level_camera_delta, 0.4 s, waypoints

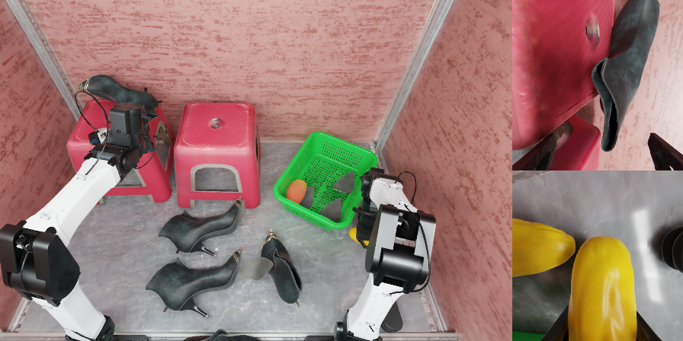R 345 837 413, 15 98 -13, -28 -8 -96, 46. L -329 583 644, -22 38 90, -8 -93 37, 89. Camera 891, 1 78 63, 100 -1 0

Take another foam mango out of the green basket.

R502520499498501501534 L500500500500500500499
